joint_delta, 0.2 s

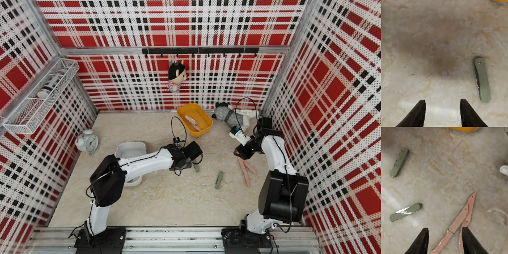R joints -12 90 72 -54 -23 -52, 346 -307 157, 34 35 -87, 70 -71 -1, 42. L joints -55 118 92 -50 -26 -62, 317 -16 92, 47 8 -88, 17 -99 1, 42. Camera -120 -73 902, 64 0 -77, 0 -100 0

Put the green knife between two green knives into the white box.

R500500500500500500501 L458610615440432392501
